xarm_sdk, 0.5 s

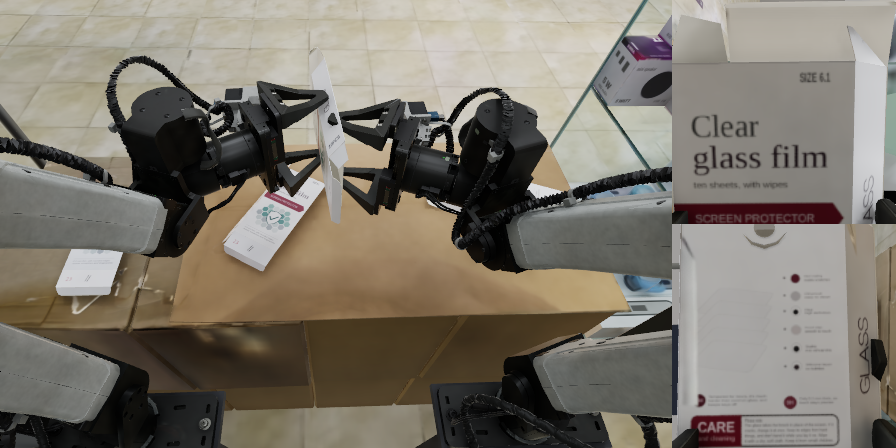R 274 -18 209, 38 92 -1, -1 0 -100, 85. L 312 7 208, 47 -88 -1, 1 0 100, 90. Camera -82 4 550, 58 -3 -82, -4 -100 2
right.set_servo_cartesian([273.5, -17.6, 208.8, -90.5, 0.6, -22.5])
right.set_gripper_position(772)
left.set_servo_cartesian([311.9, 7.0, 208.4, 90.3, 0.5, 27.8])
left.set_gripper_position(814)

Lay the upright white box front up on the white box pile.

right.set_servo_cartesian([274.0, -17.8, 208.8, -90.5, 0.6, -22.7])
right.set_gripper_position(850)
left.set_servo_cartesian([312.0, 7.0, 208.4, 90.3, 0.5, 27.9])
left.set_gripper_position(772)
